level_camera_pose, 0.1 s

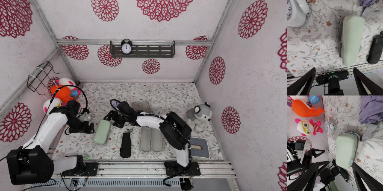R -220 726 394, -83 54 10, 54 84 -6, 80. L -361 741 330, 14 99 4, 98 -14 -10, 93. Camera 862, 0 76 65, 100 0 0
R445681349417554510554584494080 L410685333514599504598486490093

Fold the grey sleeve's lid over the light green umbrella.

R445682348417555509555584494080 L409684333514599505598487489093
